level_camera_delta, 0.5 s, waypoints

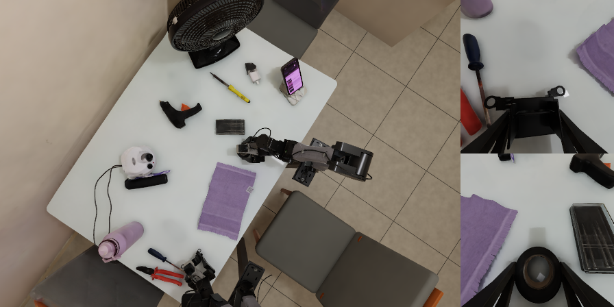R 59 1197 71, -73 69 -2, -1 1 100, 65. L -149 1191 -418, -36 76 54, 82 -1 57, 65. Camera 1227, 0 100 5, 100 0 0

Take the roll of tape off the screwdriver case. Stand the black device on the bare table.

R498508500500501504495 L502514508507505503495
